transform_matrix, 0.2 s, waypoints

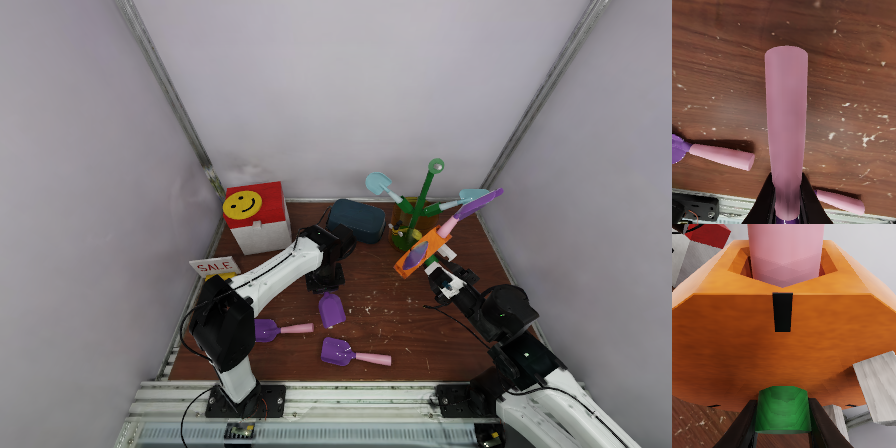R 268 -184 260, 91 40 -15, 39 -66 64, 32. L 263 99 118, 0 1 -100, 20 -98 -1, 18. Camera -49 63 800, 64 1 -77, 0 -100 -1
right matrix: -0.154 0.392 0.907 0.268 0.634 -0.665 0.395 -0.184 0.758 0.636 -0.146 0.260; gripper: 0.032
left matrix: 0.980 0.200 0.001 0.263 0.200 -0.980 0.008 0.099 0.002 -0.008 -1.000 0.118; gripper: 0.018

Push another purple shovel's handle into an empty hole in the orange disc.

right matrix: -0.162 0.391 0.906 0.268 0.637 -0.660 0.399 -0.184 0.753 0.642 -0.142 0.260; gripper: 0.000
left matrix: 0.979 -0.122 -0.163 0.223 -0.179 -0.899 -0.400 0.059 -0.098 0.421 -0.902 0.188; gripper: 0.000
